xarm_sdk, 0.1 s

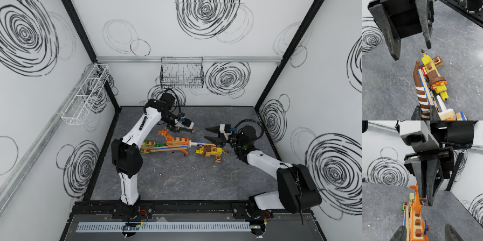R 299 -72 271, 20 98 5, 95 -21 23, 40. L 322 13 263, -16 -82 -55, -81 43 -40, 9. Camera -126 65 886, 64 -1 -77, 0 -100 1
right.set_servo_cartesian([298.6, -71.7, 270.5, 76.6, -76.3, -178.8])
right.set_gripper_position(370)
left.set_servo_cartesian([322.4, 13.4, 262.8, -144.0, -47.4, -145.7])
left.set_gripper_position(86)

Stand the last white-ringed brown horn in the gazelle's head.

right.set_servo_cartesian([300.0, -67.7, 269.7, 74.5, -76.4, -177.8])
right.set_gripper_position(383)
left.set_servo_cartesian([320.4, 14.4, 266.7, -143.4, -47.2, -146.4])
left.set_gripper_position(0)
